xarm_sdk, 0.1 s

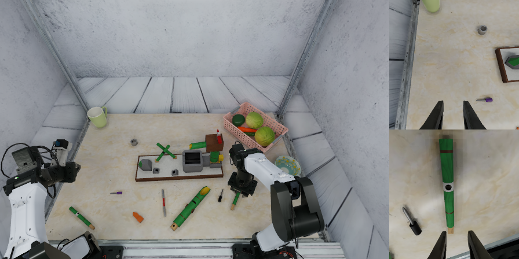R 216 -256 59, -11 -3 -99, -49 -87 8, 26. L 268 395 199, 67 -3 -74, -4 -100 1, 26. Camera -127 -64 881, 65 0 -76, -1 -100 0
right.set_servo_cartesian([216.2, -255.7, 58.9, 175.5, 4.6, -30.0])
right.set_gripper_position(238)
left.set_servo_cartesian([268.4, 395.5, 199.0, 179.4, -41.9, -2.0])
left.set_gripper_position(238)

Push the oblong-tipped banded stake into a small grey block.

right.set_servo_cartesian([217.3, -251.9, 57.8, 177.3, 11.4, -28.6])
left.set_servo_cartesian([268.4, 395.6, 199.0, 179.6, -41.9, -2.1])
